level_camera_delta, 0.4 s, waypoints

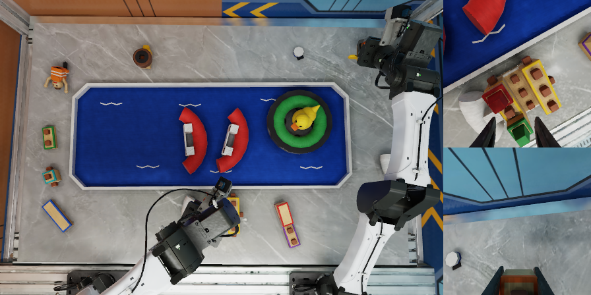R 394 764 351, -6 74 67, 98 15 -8, 31. L -17 756 -96, 22 97 13, 88 -14 -46, 43. Camera 860, 1 100 10, 100 -1 0

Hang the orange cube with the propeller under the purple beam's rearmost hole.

R378461450480492541469 L524461560550533468505
